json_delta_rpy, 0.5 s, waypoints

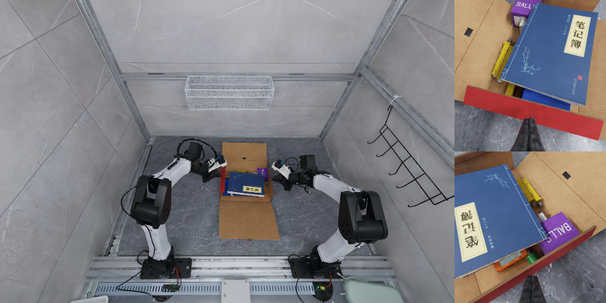R 370 -180 90, 37 67 -65, 86 -50 -3, 0. L 382 97 104, 13 -71 -69, -98 -21 3, 0. Camera -114 64 889, 64 -1 -77, 0 -100 1

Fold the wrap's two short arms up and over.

{"right": {"position": {"x": 6.0, "y": 23.1, "z": -8.0}, "rotation": {"roll": -5.5, "pitch": 2.7, "yaw": -1.1}}, "left": {"position": {"x": 3.6, "y": -16.5, "z": -20.2}, "rotation": {"roll": 5.1, "pitch": 0.4, "yaw": 1.3}}}
